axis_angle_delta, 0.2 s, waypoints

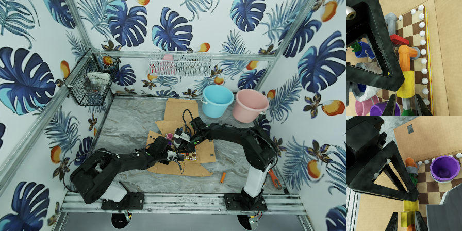R 255 22 81, -23 73 -64, 90 -10 -43, 23. L 247 62 63, 44 -56 -70, -80 10 -59, 25. Camera -135 84 854, 64 -2 -76, 0 -100 3

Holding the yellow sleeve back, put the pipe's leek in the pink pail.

right position: 0.0 0.0 0.0; gripper: 2.2
left position: 0.3 0.2 -0.4; rotation: 0.34 0.05 0.94 1.6; gripper: 2.4
